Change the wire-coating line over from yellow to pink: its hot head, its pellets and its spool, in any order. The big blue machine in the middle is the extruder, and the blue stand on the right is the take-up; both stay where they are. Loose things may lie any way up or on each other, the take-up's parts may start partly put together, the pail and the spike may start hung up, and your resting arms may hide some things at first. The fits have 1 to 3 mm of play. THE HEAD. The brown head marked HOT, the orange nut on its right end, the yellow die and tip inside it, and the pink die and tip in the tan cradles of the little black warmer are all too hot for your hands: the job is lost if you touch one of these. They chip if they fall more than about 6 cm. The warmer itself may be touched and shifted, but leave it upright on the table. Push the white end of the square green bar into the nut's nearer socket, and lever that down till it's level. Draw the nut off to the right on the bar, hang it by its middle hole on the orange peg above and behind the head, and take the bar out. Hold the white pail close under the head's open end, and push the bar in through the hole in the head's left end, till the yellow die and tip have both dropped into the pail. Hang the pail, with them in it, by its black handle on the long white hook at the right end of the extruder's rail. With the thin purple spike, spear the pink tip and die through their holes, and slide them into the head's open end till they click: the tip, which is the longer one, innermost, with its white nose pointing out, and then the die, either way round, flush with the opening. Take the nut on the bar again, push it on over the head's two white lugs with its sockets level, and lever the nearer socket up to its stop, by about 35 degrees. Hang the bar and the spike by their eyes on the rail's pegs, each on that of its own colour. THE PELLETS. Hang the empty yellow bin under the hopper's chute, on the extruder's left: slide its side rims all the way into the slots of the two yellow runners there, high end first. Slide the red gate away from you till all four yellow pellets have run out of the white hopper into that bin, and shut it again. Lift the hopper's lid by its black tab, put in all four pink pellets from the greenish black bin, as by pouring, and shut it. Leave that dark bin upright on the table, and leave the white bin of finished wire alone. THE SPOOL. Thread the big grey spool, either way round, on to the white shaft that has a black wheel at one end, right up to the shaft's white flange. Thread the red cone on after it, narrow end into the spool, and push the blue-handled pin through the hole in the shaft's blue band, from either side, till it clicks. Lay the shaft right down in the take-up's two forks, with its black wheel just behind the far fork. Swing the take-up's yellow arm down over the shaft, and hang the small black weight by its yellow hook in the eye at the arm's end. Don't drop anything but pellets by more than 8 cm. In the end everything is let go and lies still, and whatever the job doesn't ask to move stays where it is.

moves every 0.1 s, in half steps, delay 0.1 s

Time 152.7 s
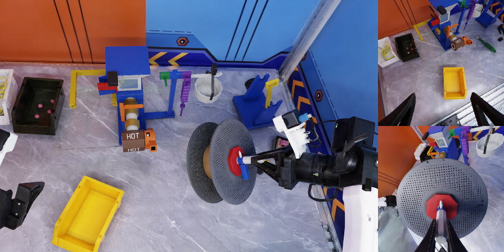C559 R558635311430559540570547554016 L443626293525573564593500464085

R488446510522502534490
R487446509522500531490
R481448506522498529490
R479448503522494526490
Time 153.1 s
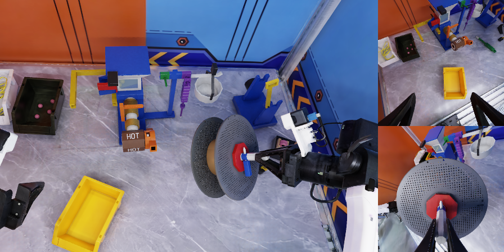C559 R559634312429556543571551549016 L443626293525573564593500464085

R477450501524492524490
R477452501525492523490
R477452501524492522490
R476452500524490522490
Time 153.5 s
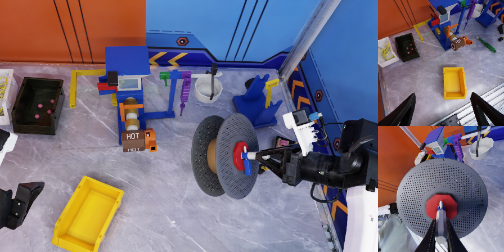C559 R559633312429554545570551550016 L443626293525573564593500464085

R477454501523490520490
R479460500517492520490
R482470500513492518490
R486478499509494513490
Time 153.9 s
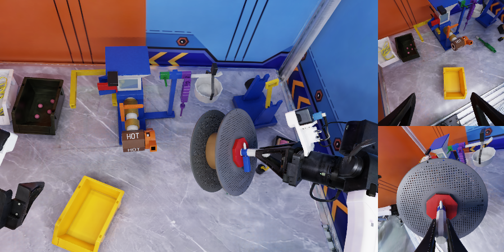C559 R558630313426548547567550555016 L443626293525573564593500464085

R490484498505496512490
R493490498502496509490
R496494498
hold
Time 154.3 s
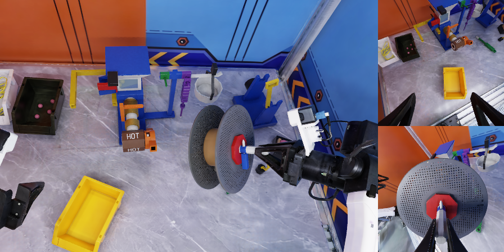C559 R557628313423543547564552557016 L443626293525573564593500464085

hold
R500504500
R500504500
R500504500
R500504500
R500504500
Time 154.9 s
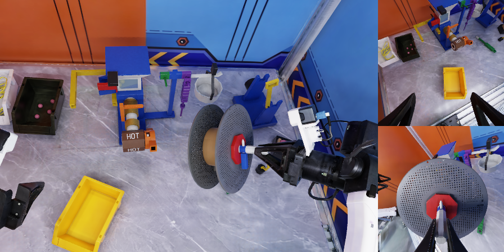C559 R556628312422542546563552558016 L443626293525573564593500464085

hold
R515492508497512508490
R530482514497522518490
R541472520495530528490
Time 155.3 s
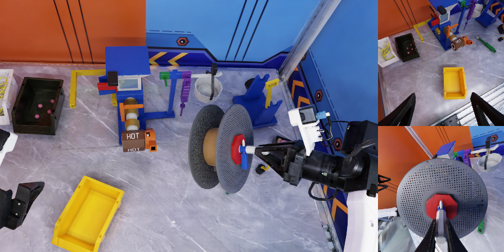C559 R560628314424541551564557551016 L443626293525573564593500464085

R542464521499532533490
R537456518502532536490
R536450517503532537490
R537446518503532537490
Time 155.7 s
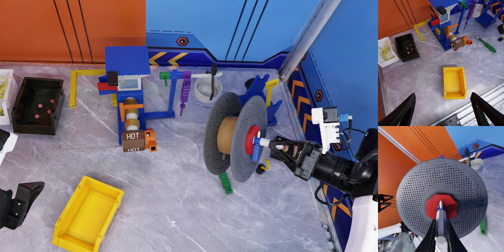C559 R566625316428532562563567539016 L443626293525573564593500464085

R539444524503532537490
R545446527502534536490
R550448531500536534490
R554444532503540531490
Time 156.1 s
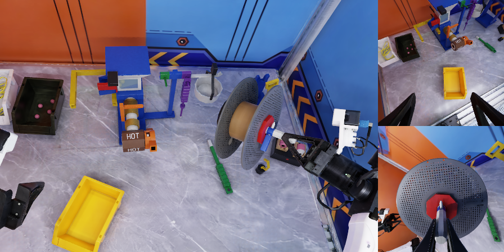C559 R572620319435520573554580526016 L443626293525573564593500464085

R557442532505542530490
R560438533506542529490
R564434534507546526490
R571434536507550526490
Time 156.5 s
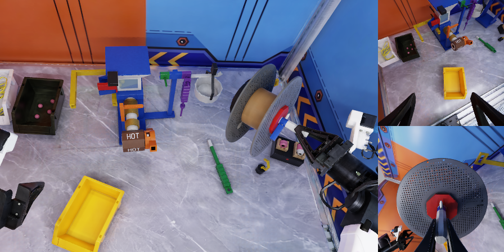C559 R577616322442511581539591516016 L443626293525573564593500464085

R577436537505554524490
R585432537507558523490
R591426538508562522490
R595424539508564522490
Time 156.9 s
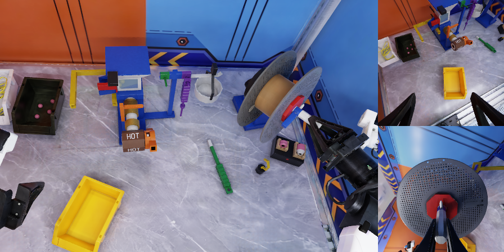C559 R584612325453507588524597505016 L443626293525573564593500464085

R596424541510562521490
R587422533513556512490
R580416526515554508490
R574412518518552506490
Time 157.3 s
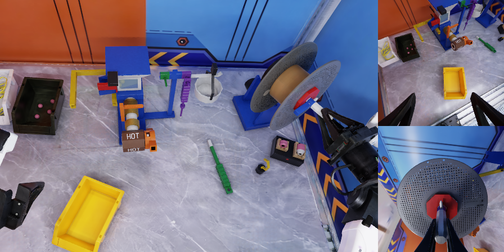C559 R591612330465509593507600494016 L443626293525573564593500464085

R570410514518552503490
R576410514518554506490
R581406514516558510490
R573412511518552506490
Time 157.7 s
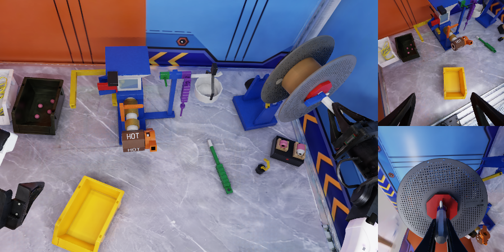C559 R596609332475509597496599490016 L443626293525573564593500464085

R559420504520544496490
R545426500522536489490
R538426499524532485490
R537422497524530482490
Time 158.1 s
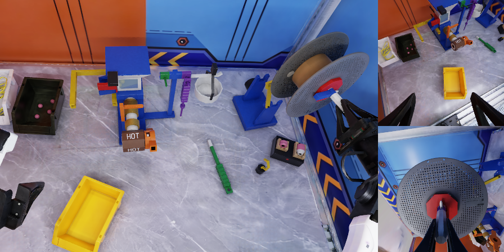C559 R599608333482510598489599488016 L443626293525573564593500464085

R536422498524528482490
R534424497526528481490
R530436498521524482490
R528452499518522484490
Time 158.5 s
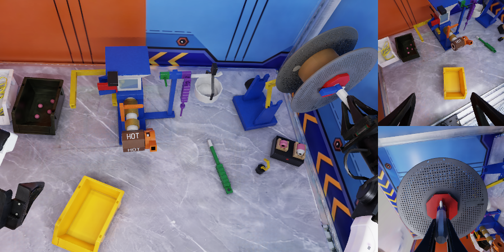C559 R601603333487507599491599492016 L443626293525573564593500464085

R524462497515518487490
R519468497512514490490
R513476497509510492490
R507484499506506495490
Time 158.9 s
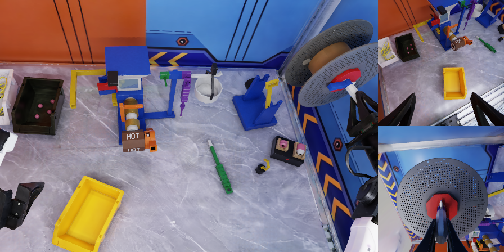C559 R603600333493503600495600497016 L443626293525573564593500464085

R504492499
hold
hold
hold
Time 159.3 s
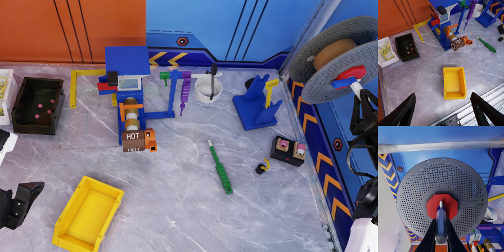C559 R604599333495501600497600499016 L443626293525573564593500464085

hold
R494500529502498499490
R490498559505498496490
R493498562505498496490
R502506575
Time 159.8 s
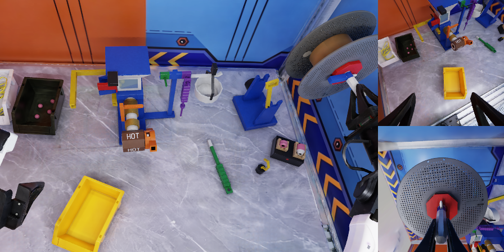C559 R600598338490499600498600500016 L443626293525573564593500464085

R510510579502506499490
R512506566502508499490
R508506570504506499490
R506504574504506499490
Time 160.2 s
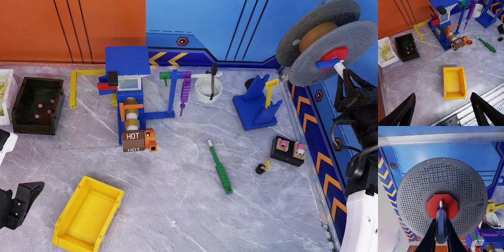C559 R600601350491501600497600499016 L443626293525573564593500464085

R505496564506506498490
R503496571506504498490
R503498574506504498490
R504492563506504498490
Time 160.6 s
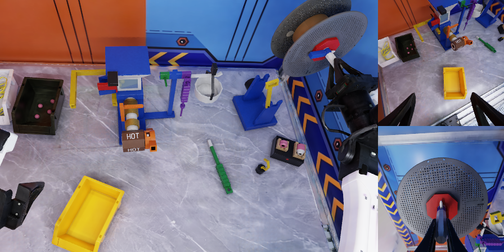C559 R600603360492501600497600498016 L443626293525573564593500464085

R501506565506504498490
R501518568506504498490
R500510555506504498490
R501534538
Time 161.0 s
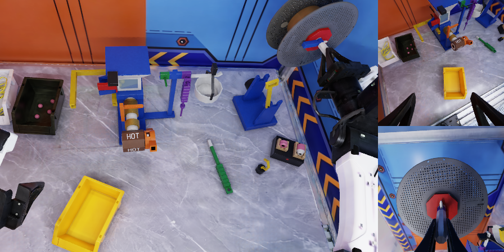C559 R599607370492502600497600498016 L443626293525573564593500464085

R504550520502502499490
R505564512
R502590509
R501604507
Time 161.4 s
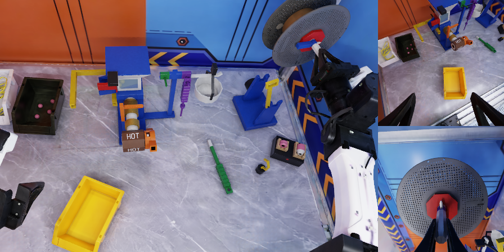C559 R599614372493502600497600498016 L443626293525573564593500464085

R500604503
R498592501
R500560503
R500552503506500498490
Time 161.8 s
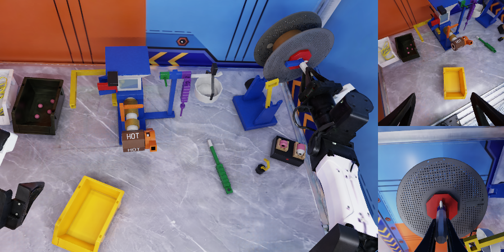C559 R599630372493504600496600495016 L443626293525573564593500464085

R500548503506500498490
R498554501
R500552503
R498552501
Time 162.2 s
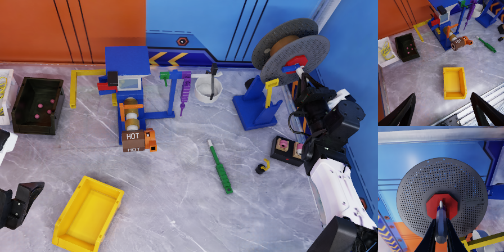C559 R599634372493502600497600498016 L443626293525573564593500464085

R498546501
R497544500
R497540500
R497542500
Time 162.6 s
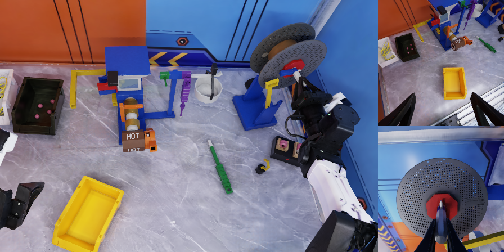C559 R599637372493501600497600499016 L443626293525573564593500464085

R497544500
R497546500499502498490
R497548500
R497544500
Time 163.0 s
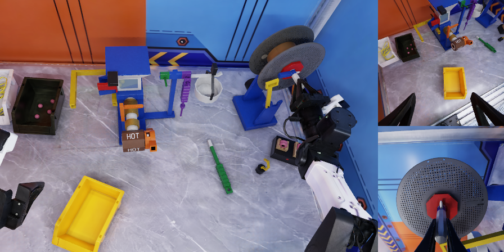C559 R599639372494501600497600499016 L443626293525573564593500464085

R497536500
R497528500
R496526498
R496528498
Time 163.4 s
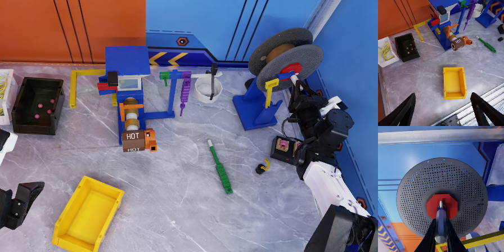C559 R599640372494500600497600499016 L443626293525573564593500464085

R496530498
R499528498
R500520500
R500508500
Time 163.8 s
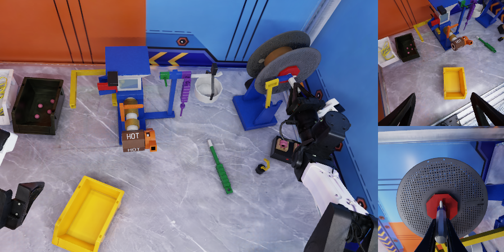C559 R599644372494502600497600498016 L443626293525573564593500464085

hold
R500496500
hold
hold
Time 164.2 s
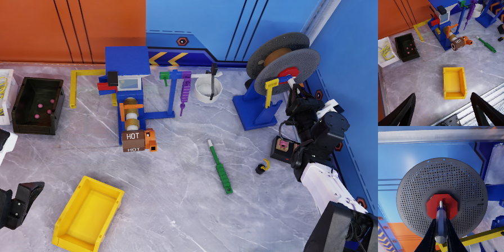C559 R599644372494502600498600498016 L443626293525573564593500464085

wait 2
R501514502498500504490
R503530503498502507490
R503542503498502510490
R504548505496502511490
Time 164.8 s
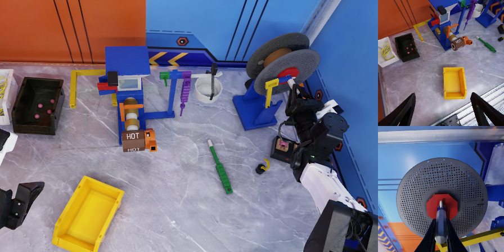C559 R599648372495502600496600497016 L443626293525573564593500464085

R503540503498502510490
R503526503501500507490
R501508502
R500504500
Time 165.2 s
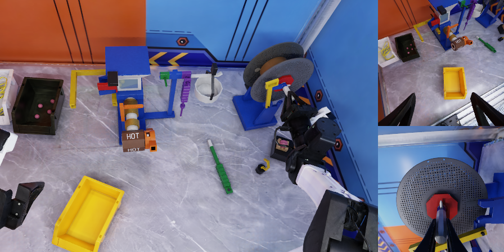C559 R599654373495504600494600495016 L443626293525573564593500464085

R500506500
R500512500
R501518502
R500522500
